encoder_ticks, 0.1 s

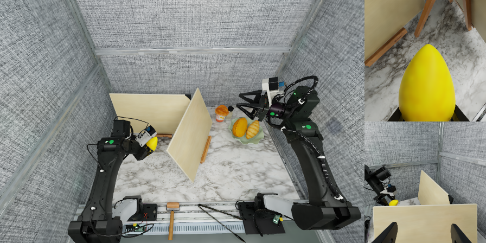R joints -1 68 83 -15 -68 1, 289 -158 489, 40 91 -1, 91 -40 -3, 62. L joints 1 61 68 -69 25 44, 236 240 240, 41 -41 -81, -75 -66 -4, 45. Camera -138 72 883, 64 0 -77, -2 -100 -1
2035,2825,2991,1875,1279,2057,62,2064,2747,2817,1260,2332,2545,45

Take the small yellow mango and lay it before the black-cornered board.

2035,2825,2991,1875,1279,2057,62,2119,2746,2699,1216,2214,2633,41
